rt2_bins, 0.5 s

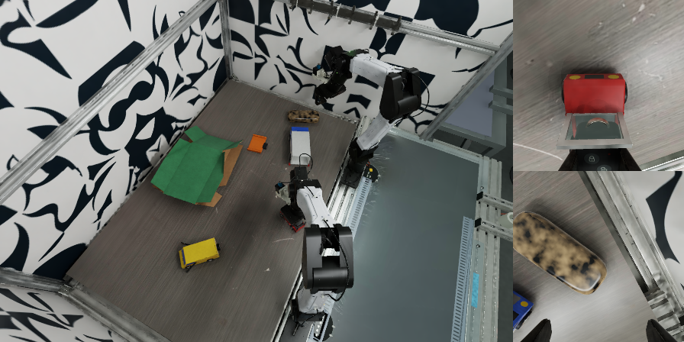R 231 -495 130, 23 -12 -97, -50 -87 -1, 74. L 145 27 45, 1 -3 -100, -48 -88 2, 31. Camera 127 384 944, 22 -45 -87, -90 -44 0

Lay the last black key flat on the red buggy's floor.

0 128 128 128 128 128 128 50 128 128 123 128 128 128 208
